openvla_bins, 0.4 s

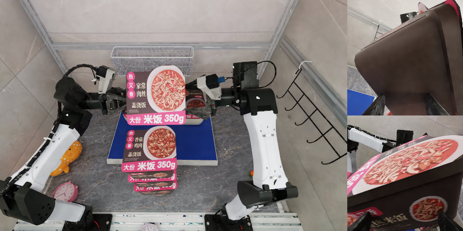R 42 -54 535, -99 3 14, 2 -94 33, 82. L -138 -52 562, 100 -2 -7, -5 41 -91, 50. Camera 875, 0 -64 -77

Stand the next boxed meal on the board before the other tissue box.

135 115 164 174 129 128 225 143 115 166 171 133 126 134
